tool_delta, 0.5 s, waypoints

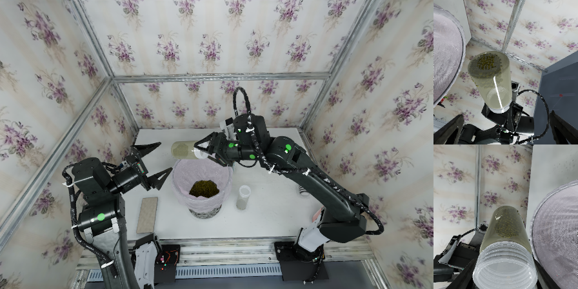R -40 446 351, -85 42 32, 46 88 8, 57. L -167 446 320, 71 9 70, -23 -91 34, 93. Camera 878, 0 77 64, 100 0 0

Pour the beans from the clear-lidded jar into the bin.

R504483494507502499482 L502499501500500499500
